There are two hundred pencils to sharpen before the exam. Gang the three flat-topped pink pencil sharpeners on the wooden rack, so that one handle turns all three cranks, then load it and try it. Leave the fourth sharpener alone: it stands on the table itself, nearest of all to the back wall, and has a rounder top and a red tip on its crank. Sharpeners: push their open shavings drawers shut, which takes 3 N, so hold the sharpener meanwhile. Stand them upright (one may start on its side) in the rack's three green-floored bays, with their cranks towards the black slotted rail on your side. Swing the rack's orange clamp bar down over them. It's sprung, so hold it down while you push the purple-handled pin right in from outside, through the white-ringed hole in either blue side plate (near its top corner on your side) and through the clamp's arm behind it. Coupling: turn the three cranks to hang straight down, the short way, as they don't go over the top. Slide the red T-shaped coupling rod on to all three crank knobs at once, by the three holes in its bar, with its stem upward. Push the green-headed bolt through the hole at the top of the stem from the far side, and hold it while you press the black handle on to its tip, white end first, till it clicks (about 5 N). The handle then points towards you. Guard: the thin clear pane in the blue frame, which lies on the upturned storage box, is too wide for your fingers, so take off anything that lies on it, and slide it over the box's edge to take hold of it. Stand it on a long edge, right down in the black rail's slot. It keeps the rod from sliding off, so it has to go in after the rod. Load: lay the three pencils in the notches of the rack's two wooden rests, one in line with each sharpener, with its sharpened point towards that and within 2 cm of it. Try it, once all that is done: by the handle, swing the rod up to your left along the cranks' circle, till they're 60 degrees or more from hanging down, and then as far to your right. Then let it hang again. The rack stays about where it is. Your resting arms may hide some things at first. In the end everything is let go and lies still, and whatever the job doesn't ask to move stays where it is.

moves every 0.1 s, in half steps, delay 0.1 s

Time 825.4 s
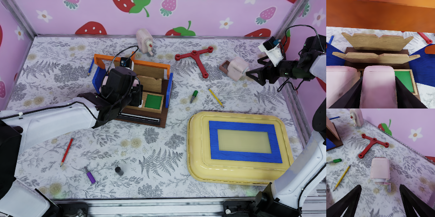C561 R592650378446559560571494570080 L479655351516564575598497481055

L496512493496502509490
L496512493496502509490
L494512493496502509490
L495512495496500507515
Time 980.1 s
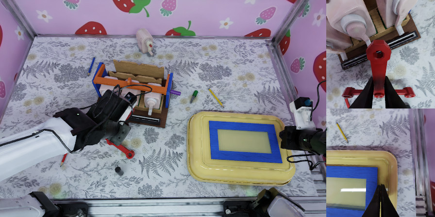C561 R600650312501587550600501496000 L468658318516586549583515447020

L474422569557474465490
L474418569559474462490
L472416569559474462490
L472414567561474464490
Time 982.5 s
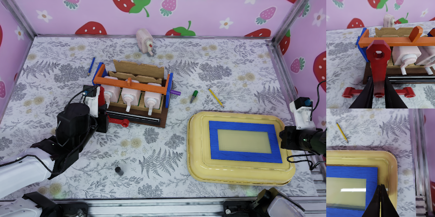C561 R600650312501587550600501496000 L455654332515547587598505480020

L508460515515500492490
L505468511511500495490
L504478507507500496490
L503486505
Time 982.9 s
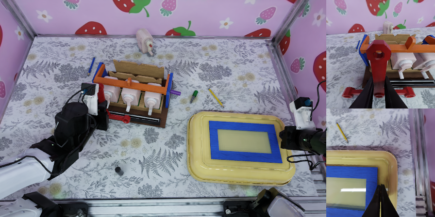C561 R600650312501587550600501496000 L456651334516542589598503481020

L503492503
L503494503
L502496501
L502496501
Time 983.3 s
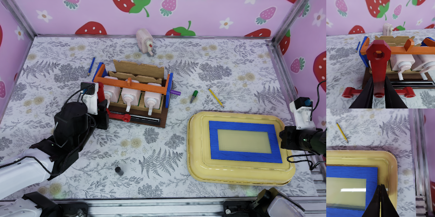C561 R600650312501587550600501496000 L456650334517541590598503481020

hold
hold
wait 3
L517502496502500500490
L537502491504500499490
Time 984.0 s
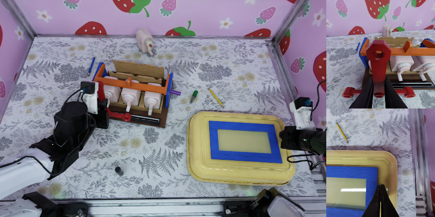C561 R600650312501587550600501496000 L457649334517540590598503481020

L559502487506500499490
L561506489508496498490
L544504495508492498490
L532502498508490498490
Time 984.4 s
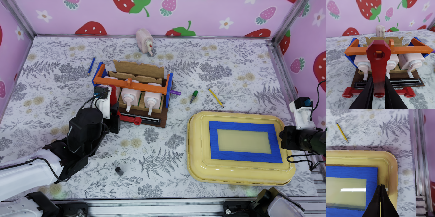C561 R600650312501587550600501496000 L468650331521538590597503477020

L523498500510490498490
L525498500508492498490
L516502500506492499490
L509502504504492499490
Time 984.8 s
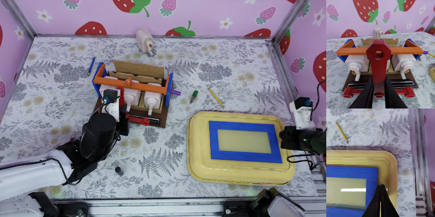C561 R600650312501587550600501496000 L473649330519534592598503478020

L503506503502494500490
L498512509
L495516512
L495516512
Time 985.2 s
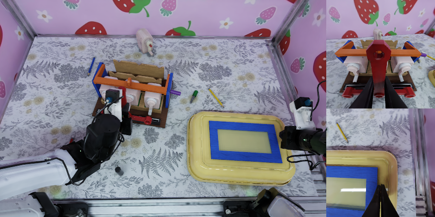C561 R600650312501587550600501496000 L475649331518533593598502480020

L495514514
L497514519
L496514517
L499514513
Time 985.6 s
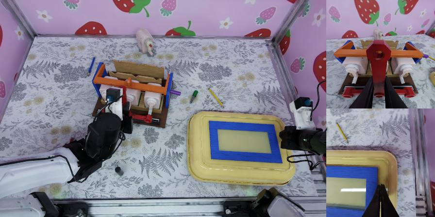C561 R600650312501587550600501496000 L475649332517532593598502481020

L500512508
L498512509
L498514507
L495516505
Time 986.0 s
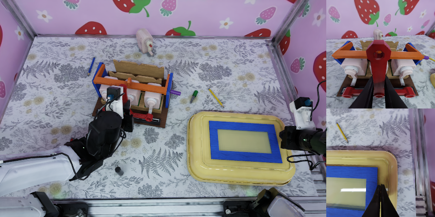C561 R600650312501587550600501496000 L475649333518532593598501481020

L497516503
L497516503
L497514503
L498508500
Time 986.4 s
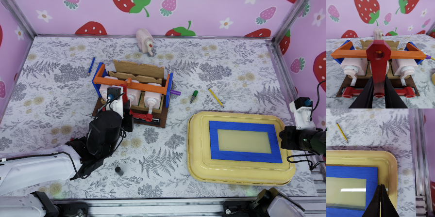C561 R600650312501587550600501496000 L475650334517533593598501481020

L498504500
hold
hold
L498504499
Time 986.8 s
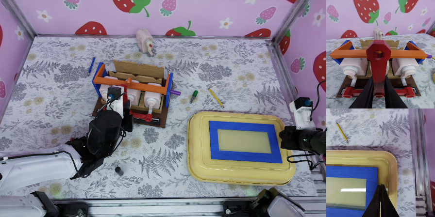C561 R600650312501587550600501496000 L475651334518533593598502480020

L498504499
L498504499
L498504499
L500504498
L500504498
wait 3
L500502500500498500490
L500504502
L501504504
L502502508
L502498508502496500490
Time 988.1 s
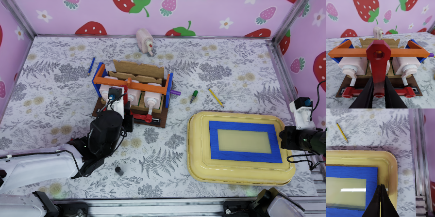C561 R600650312501587550600501496000 L475652334517534592598503480020

L502494508
L502490508
L502490508
L502488508
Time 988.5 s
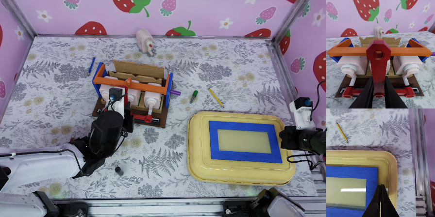C561 R600650312501587550600501496000 L475653334517534592598503481020

L502488508
L503488505
L503492505
hold
